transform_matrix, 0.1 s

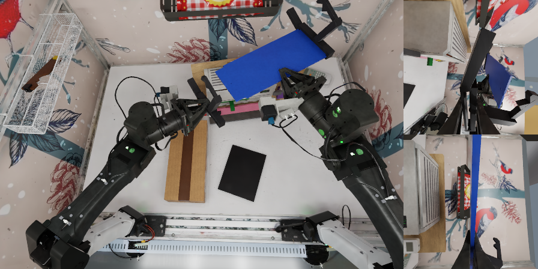R 358 -151 401, 87 50 1, -1 0 100, 4. L 315 46 324, 54 -83 -10, 10 -5 99, 20. Camera 0 5 853, 39 8 -92, 3 -100 -8
right matrix: -0.502 -0.007 0.865 0.358 0.865 -0.003 0.502 -0.151 -0.001 1.000 0.007 0.401; gripper: 0.004
left matrix: 0.832 0.104 0.545 0.315 0.551 -0.052 -0.833 0.046 -0.058 0.993 -0.101 0.324; gripper: 0.020

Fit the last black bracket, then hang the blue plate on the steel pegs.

right matrix: -0.500 -0.001 0.866 0.358 0.866 -0.001 0.500 -0.151 0.000 1.000 0.001 0.401; gripper: 0.000
left matrix: 0.852 0.023 0.522 0.312 0.523 -0.011 -0.852 0.042 -0.014 1.000 -0.021 0.350; gripper: 0.000
